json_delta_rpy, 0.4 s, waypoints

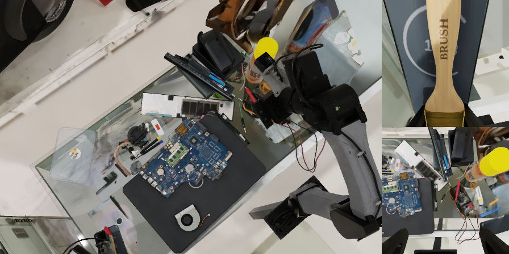R 277 -276 302, 46 -1 -89, 0 -100 1, 92. L 186 296 33, -5 -1 -100, -27 -96 3, 43. Camera 161 59 1133, 20 -16 -97, -62 -78 0

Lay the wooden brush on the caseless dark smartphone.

{"right": {"position": {"x": -0.1, "y": 0.1, "z": 0.1}}, "left": {"position": {"x": 15.2, "y": 5.1, "z": 1.0}, "rotation": {"roll": 1.3, "pitch": -2.5, "yaw": -0.1}, "grip": 0.36}}
